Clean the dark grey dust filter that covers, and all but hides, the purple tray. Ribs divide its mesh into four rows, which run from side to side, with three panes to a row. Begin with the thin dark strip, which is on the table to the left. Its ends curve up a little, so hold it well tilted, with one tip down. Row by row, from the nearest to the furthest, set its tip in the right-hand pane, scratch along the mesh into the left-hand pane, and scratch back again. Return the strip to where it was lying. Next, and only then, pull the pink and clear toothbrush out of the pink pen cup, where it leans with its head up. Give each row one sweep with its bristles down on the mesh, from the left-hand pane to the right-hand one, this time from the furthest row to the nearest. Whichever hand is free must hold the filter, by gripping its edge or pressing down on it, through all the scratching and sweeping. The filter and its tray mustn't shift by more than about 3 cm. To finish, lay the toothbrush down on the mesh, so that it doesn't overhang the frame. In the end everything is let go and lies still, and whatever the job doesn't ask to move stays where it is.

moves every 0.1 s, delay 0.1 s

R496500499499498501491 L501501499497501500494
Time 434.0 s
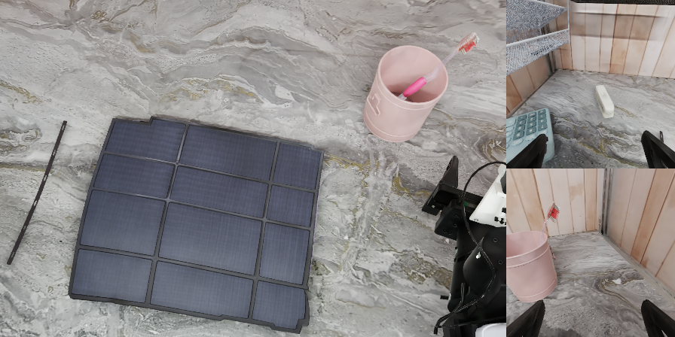C564 R590685341531514594595501468093 L412681344481516597598496520093

R491500497498497502491 L503502498495501500494
R481500494495493505486 L507503496488502500491
R471501491493490508491 L510503495483504501493
R463505488489487510486 L512506495478505501490
R460514485486485511490 L513515492473505501494
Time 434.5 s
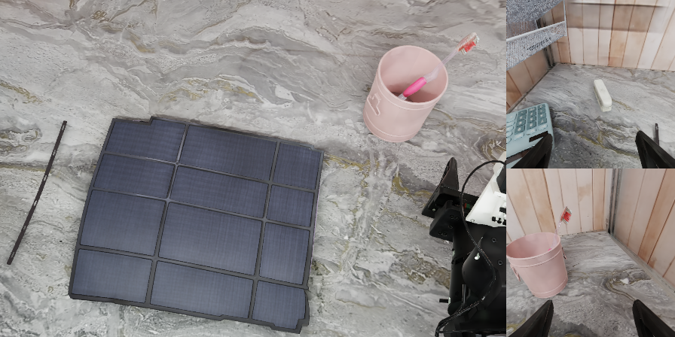C564 R585682340524516596597504475074 L414680342483525595598498518080

R460520484483485512486 L515525489468506502491
R459521485482485512491 L516529485465507502494
R458518485482485512486 L515527484466507502490
R458514486483485512490 L515523482467507502493
R459512485483485512486 L515521481467508502491
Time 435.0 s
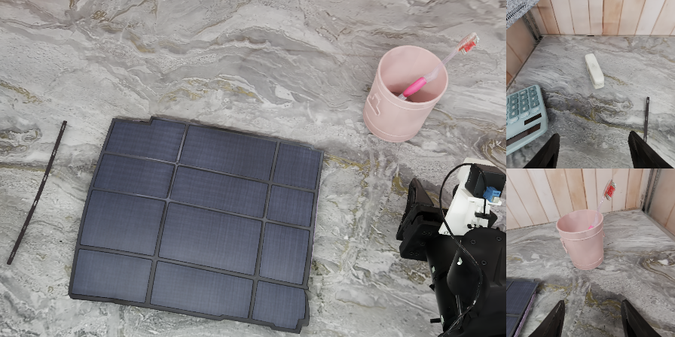C564 R570685335502532595599514493052 L419683341488554583599503513066

R459511484484485512490 L515520480467508502494
R459510483484485513486 L515522479467508501491
R458507483485485513491 L515523477467507501493
R459505484486485513486 L515522476467507501490
R458503485487484513490 L515518477468507501493
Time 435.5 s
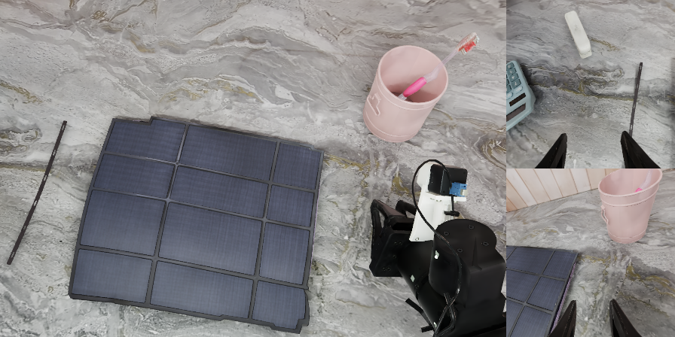C564 R555688330478548585596528509030 L424687338493580560600506503051

R461504485487484513486 L514516477468507501491
R462505486487484513491 L514515476468507501494
R464506487487484513489 L514514474468507501491
R464505487488484513493 L514514473468508501494
R465504488489484513491 L513512472468507501491
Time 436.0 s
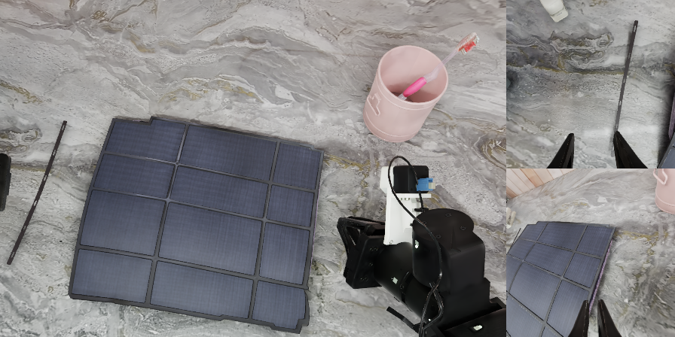C564 R542692325456557570588543520007 L430691335496595530600506494037

R466503488490484513500 L513511472468507501493
R472504491492487511500 L513510471467507501491
R477503495496490509500 L513509470467507501494
R483502499499493507500 L510511471471506500500
R488502501502496505500 L507511472475505500500
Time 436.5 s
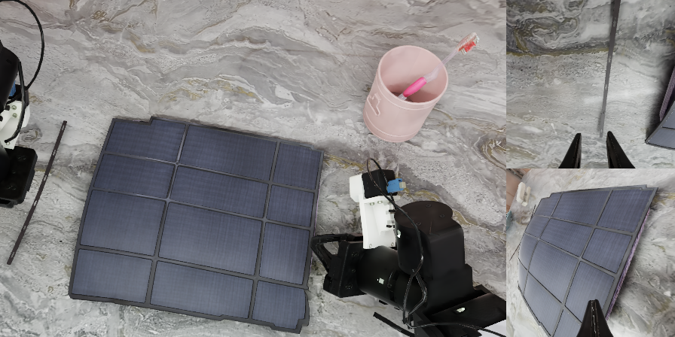C564 R533698321441560554580555525000 L435696332496600498599503485024

R492502502503497504500 L505510474480504500500
R494501500502498503500 L504508480486503500500
R495501499501498502500 L503507484490502500500
R496500499 L502507487492502500500
R496502499 L501509488492501500500
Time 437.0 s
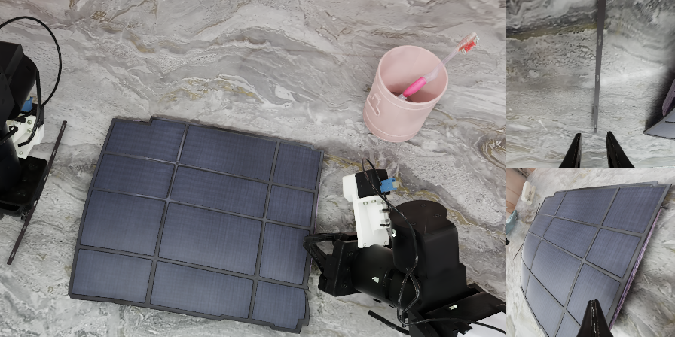C564 R532699322439558553578557527000 L437699328496599484598501482024

R497503498 L501510488492501500500
R497502498 L501509488493501500500
R497501497 L501508489494501500500
R497501498 L501507488494501500500
R497501497 L501506488494501500500
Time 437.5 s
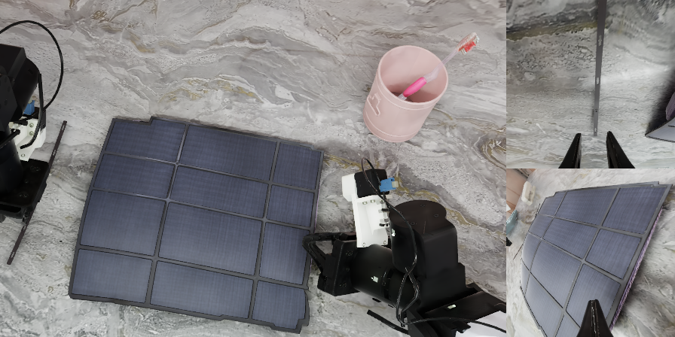C564 R532699322439558553578557527000 L437701328496598482598501481024

R497501498 L501505488494501500500
R498500498 L501505488494501500500
L501505488494501500500
L500504489494501500500
L500503491495501500500
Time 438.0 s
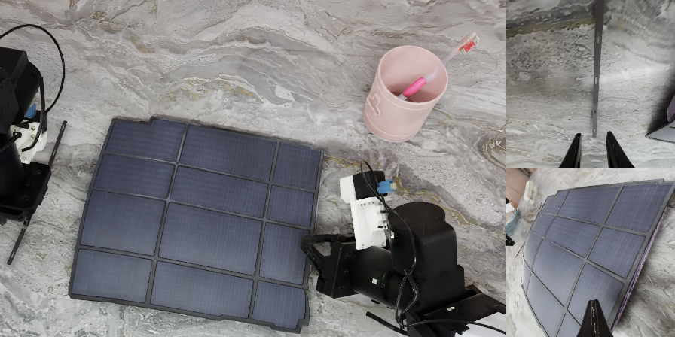C564 R531699321437557553577557529000 L437702327496598481598500481024

L499501493496501500500
L500499496
L500499497
hold
hold
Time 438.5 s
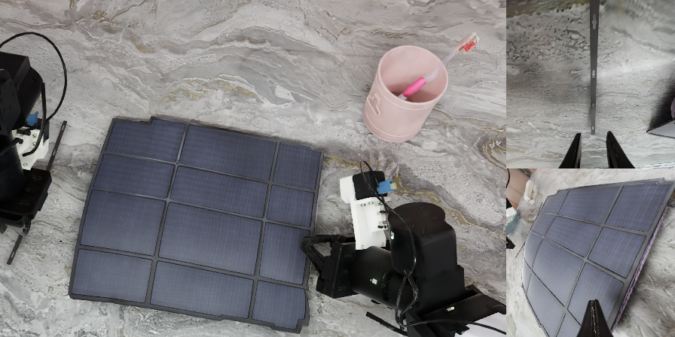C564 R531699321437557553577557528000 L437703325496597477598499480024

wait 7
R500502500 L500502502
R500505500 L500505503
R500510499 L500511504
R501513499 L500515505
R501511500 L500514505
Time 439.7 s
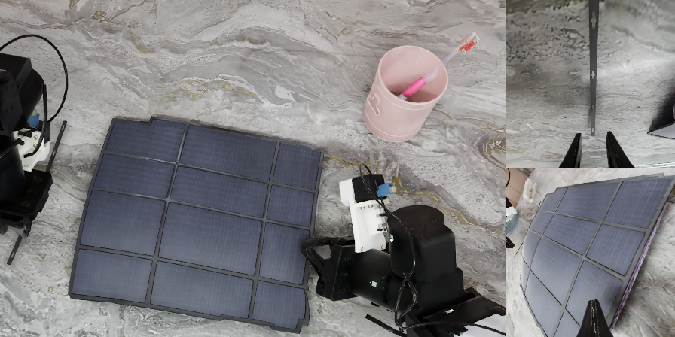C564 R531701320438558552577557528000 L437704325496597476598499480024

R501507501 L500514503
R501503503503500501500 L500512503
R501504502 L499513502
R502504502 L499512502
R503504502 L499512502
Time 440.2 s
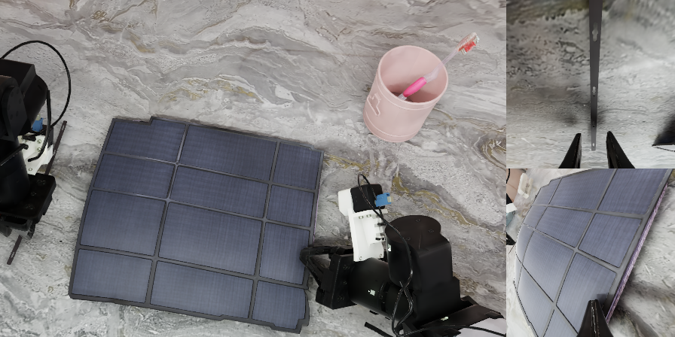C564 R531705319437558552577558528000 L437708325496597476598499480024

R505507500 L500511502
R504507499 L500509502
R504507499 L499507502
R505508499 L499505502
R505508499 L499504501
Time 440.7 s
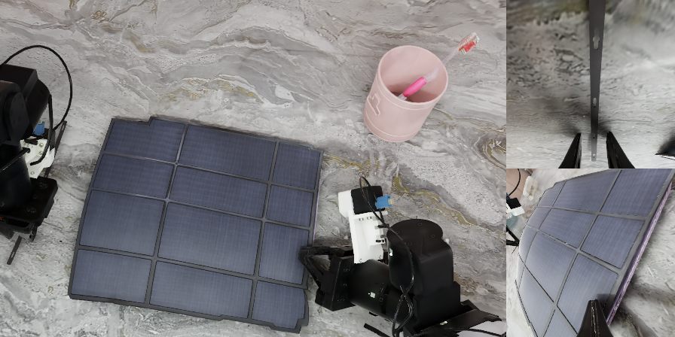C564 R531705319436555553575558530000 L437710325496597476598499480024

R505508499 L499504501
R505508499 L499504501
R505508499498501498500 L499504501
R505508498498501497500 L499504501
R504507497498501497500 L500504501
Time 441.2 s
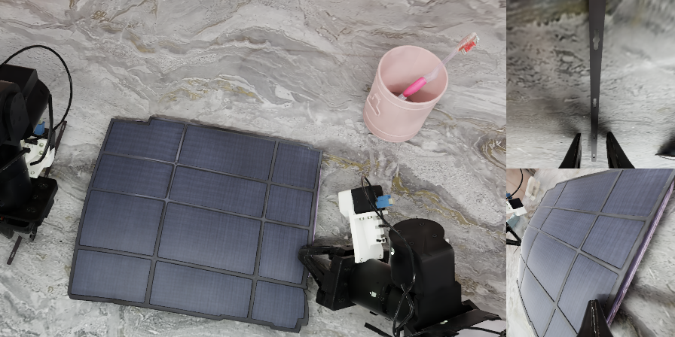C564 R531705320435554553574559531000 L437710325496597476598499480024

R504507497498501497500 L500504501
R504507497497501498500 L500504501
R504507497497501498500 L500504501
R504507497497502498500 L500504501
R504507497497502498500 L500504501
R504507497497502498500 L500504501
R504507497497501498500 L500504501
R503506497497501498500 L500504501
R503506498497501498500 L500504501
R503505498 L500504501
R503505498 L500504501
R503505498 L499504501
R503505498 L499504501
R503505498 L500504501
R503505498 L500504501
R503505498 L500504501
R503505498 L500504501
R503505498 L500504501
R503505498 L500504501
R503505498 L500504501501500500475
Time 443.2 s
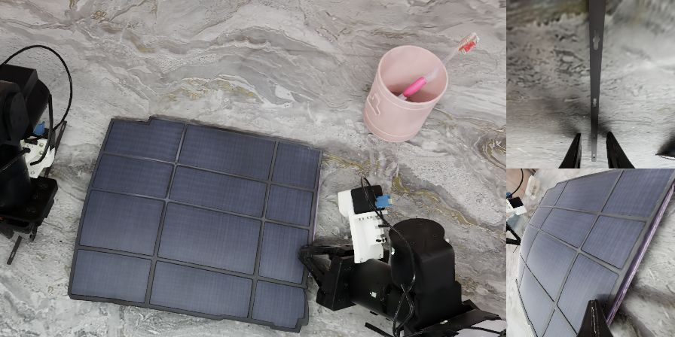C564 R531705320435554553574558532000 L437710325496597476598499480024

R503505498 L500504501501500500476
R503505498 L500504500501500500492
R503505498 L500504499
R503505498 L500503499
R503505498 L499503499
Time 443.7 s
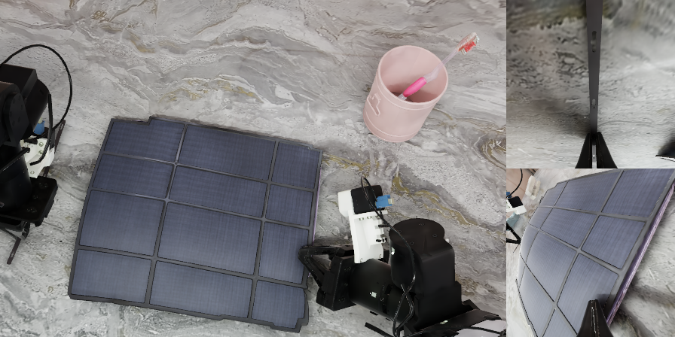C564 R531705320435554553574558532000 L437710326496597477598500480004

R503505498 L499495499
R503505498 L500488499
R503505498 L503474498502500499496
R503505498 L506460497504500498496
R503505498 L515447496510501495496
R503505498 L524438497517502492496
R503505498 L533439496522502489496
R503505498 L538447491522501488496
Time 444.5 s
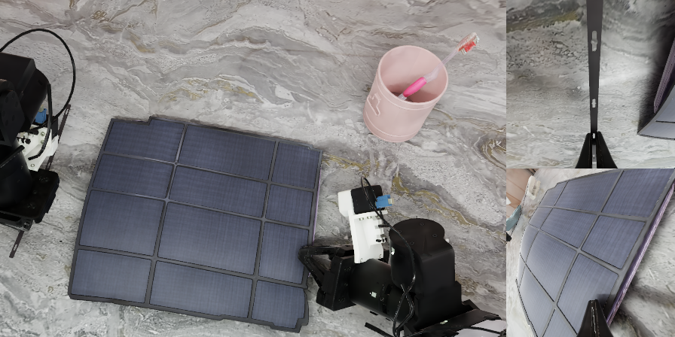C564 R531705320435554553574558532000 L442699325500599488597497476004

R503505498 L542462492521500489496
R503505498 L545471495520499489496
R503505498 L540478498518497490496
R503505498 L540480500519496490496
R503505498 L542479502520496489496
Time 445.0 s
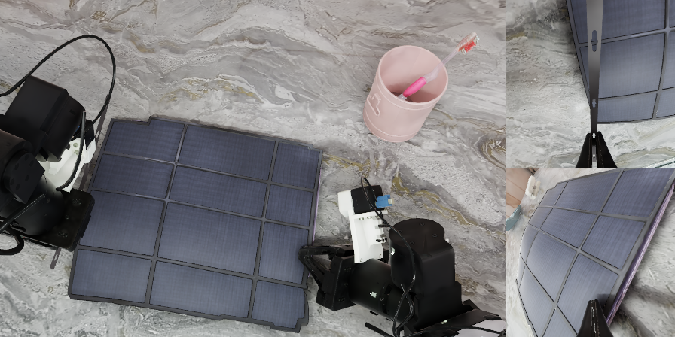C564 R531705320435554553574558532000 L457690319510599508595493470004

R503505498 L543478503521497489496
R503505498 L544476504522496489496
R503505498 L543475506522495489496
R503505498 L542475506522495489496
R503505498 L542476507523495488496
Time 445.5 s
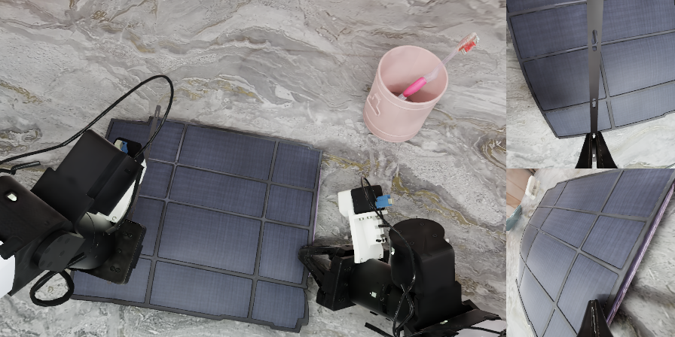C564 R531705320435554553574558532000 L475689314520595524593489465004

R503505498 L543477507523494488496
R503505498 L545476507523494487496
R503505498 L547476508523494486496
R503505498 L546477509523494486496
R503505498 L546480509523494486496
